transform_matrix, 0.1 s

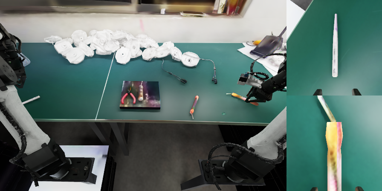R 325 -519 25, 15 20 -97, 81 -58 1, 38. L 326 593 119, -20 28 -94, 81 59 0, 32. Camera -88 3 547, 63 2 -78, 2 -100 -1
right matrix: 0.562 0.813 0.154 0.325 0.787 -0.582 0.202 -0.519 0.254 0.008 -0.967 0.025; gripper: 0.038
left matrix: -0.551 0.811 -0.198 0.326 0.763 0.585 0.275 0.593 0.339 0.001 -0.941 0.119; gripper: 0.032

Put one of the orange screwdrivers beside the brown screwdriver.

right matrix: 0.565 0.809 0.160 0.328 0.783 -0.587 0.204 -0.514 0.259 0.011 -0.966 0.019
left gripper: 0.031
